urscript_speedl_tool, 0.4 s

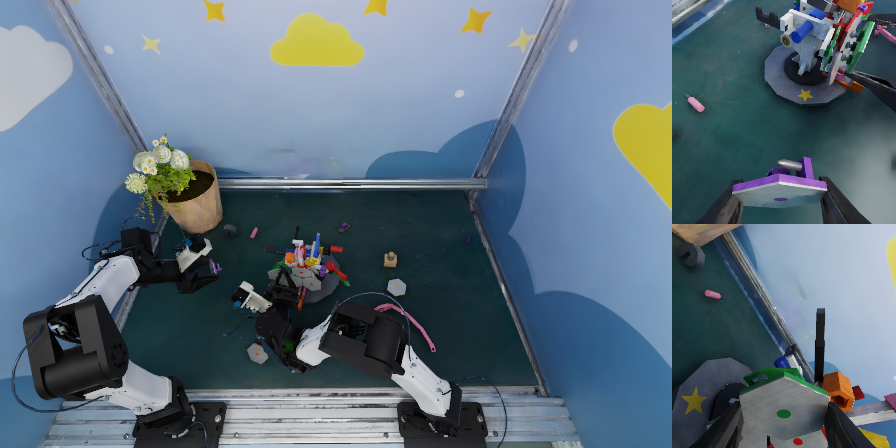R -151 754 432, -8 1 100, 50 -86 5, 53. L -331 742 450, 69 60 41, 50 1 -86, 54. Camera 889, 0 77 63, 100 0 0

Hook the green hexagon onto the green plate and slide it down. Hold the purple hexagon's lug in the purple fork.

speedl(in_tool([0.000, 0.003, -0.002, 0.01, 0.00, -0.01]), a=5) # right
rq_move(222) # right
speedl(in_tool([-0.001, 0.000, 0.001, 0.00, 0.00, 0.01]), a=5) # left
rq_move(221) # left
